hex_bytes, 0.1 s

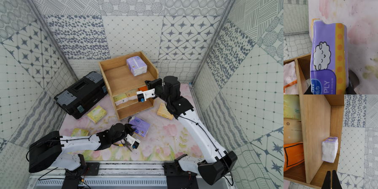R 31 478 471, -58 23 78, -13 -97 18, 0. L -46 776 330, 67 51 55, -42 86 -29, 34. Camera 881, 0 78 63, 100 0 0

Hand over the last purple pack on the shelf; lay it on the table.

7B08A388981D7A8813FFF8477EB8D38168027FAFFF
